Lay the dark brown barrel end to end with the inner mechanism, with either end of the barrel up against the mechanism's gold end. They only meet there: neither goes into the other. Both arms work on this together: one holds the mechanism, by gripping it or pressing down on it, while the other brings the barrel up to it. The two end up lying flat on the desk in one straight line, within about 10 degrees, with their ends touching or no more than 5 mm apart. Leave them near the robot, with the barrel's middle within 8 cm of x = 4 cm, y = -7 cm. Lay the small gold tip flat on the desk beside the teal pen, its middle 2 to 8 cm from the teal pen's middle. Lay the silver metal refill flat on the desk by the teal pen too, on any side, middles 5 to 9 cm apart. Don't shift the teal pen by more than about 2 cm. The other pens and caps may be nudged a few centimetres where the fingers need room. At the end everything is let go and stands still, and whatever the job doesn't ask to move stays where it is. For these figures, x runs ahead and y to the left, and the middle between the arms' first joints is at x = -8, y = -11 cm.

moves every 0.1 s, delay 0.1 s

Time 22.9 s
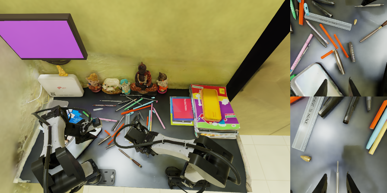C558 R491716317487591538593498536027 L433699316553584514530496405031

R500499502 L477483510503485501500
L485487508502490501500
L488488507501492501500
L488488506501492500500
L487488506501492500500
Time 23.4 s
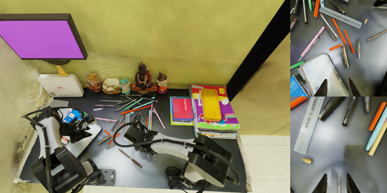C558 R491715317487591538594499534027 L427695318550584522545497411031

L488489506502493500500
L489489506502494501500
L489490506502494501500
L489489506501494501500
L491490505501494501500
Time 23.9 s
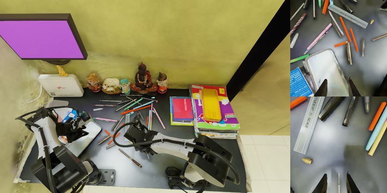C558 R491715317487591538594499534027 L423694319548584527552497415031

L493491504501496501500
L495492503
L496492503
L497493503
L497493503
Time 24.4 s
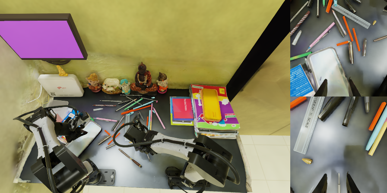C558 R491715317487591538594499534027 L422693319547584528555497417031

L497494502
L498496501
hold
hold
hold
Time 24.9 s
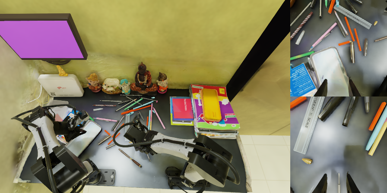C558 R491715317487591538594499534027 L421692320546584529556498417031

R506500486
R511500474
R514499466
R513501472
R513503476500501501500
R514504478
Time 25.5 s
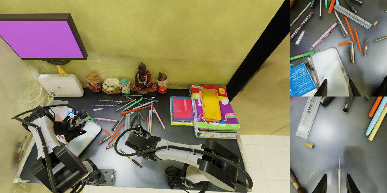C558 R494714310487591538594499535027 L421691320546584529556498417031

R514504477
R511504480
R511505483
R511505486
R511505487
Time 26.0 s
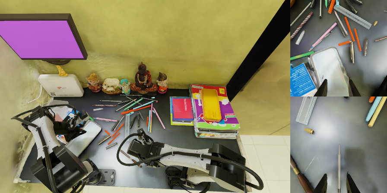C558 R496714303486591538594499535027 L421691320546584529556498417031

R510505487
R510505487
R510505488
R509506491
R508506494
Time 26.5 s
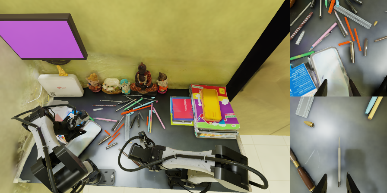C558 R498714300486591538594499535027 L421691320546584529556498417031

R508506495
R508506495
R508506495
R508506495
R505503497
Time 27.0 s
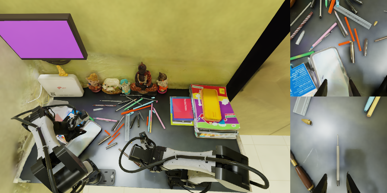C558 R499714300487591538594499534027 L421691320546584529556498417031

R502501498
hold
hold
hold
hold
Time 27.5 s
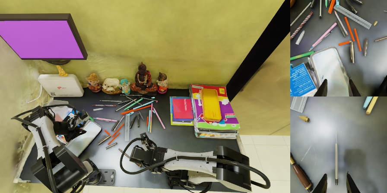C558 R500715299487591539594499534027 L421691320546584529556498417031

hold
R498505504
R497509508
R496512510
R499510507499498498500
R500511504499498497500
R499511502499498498500
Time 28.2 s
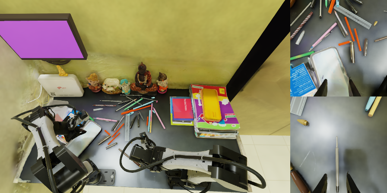C558 R498717301486591539594499534027 L421691320546584529556498417031

R500513502
R501512501
R500512501
R500511501
R500508501
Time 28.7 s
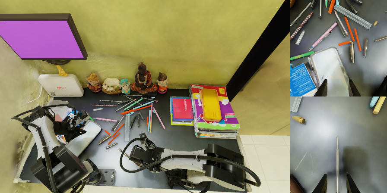C558 R498721301487591539594499534027 L421691320546584529556498417031

R500505501
R499504502
R499503502
R500503502
R500503501
